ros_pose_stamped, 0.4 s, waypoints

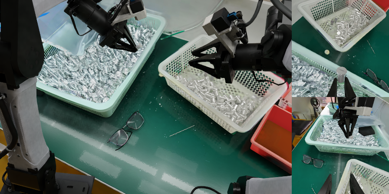R 294 -105 220, 29 87 -39, 95 -29 6, 27. L 381 62 160, -3 -72 -70, -98 -13 18, 10. Camera -105 -29 611, 57 6 -82, 10 -99 0
right_pose: {position: {x: 0.2941, y: -0.1047, z: 0.2200}, orientation: {x: -0.660, y: -0.508, z: -0.460, w: 0.309}}
right_gripper: {position: 0.0269}
left_pose: {position: {x: 0.3809, y: 0.0619, z: 0.1603}, orientation: {x: 0.715, y: -0.580, z: 0.232, w: 0.312}}
left_gripper: {position: 0.0102}

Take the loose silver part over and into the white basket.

right_pose: {position: {x: 0.2838, y: -0.0832, z: 0.2155}, orientation: {x: -0.650, y: -0.496, z: -0.462, w: 0.344}}
left_pose: {position: {x: 0.3399, y: 0.0232, z: 0.1877}, orientation: {x: 0.606, y: -0.646, z: 0.293, w: 0.359}}
left_gripper: {position: 0.0053}
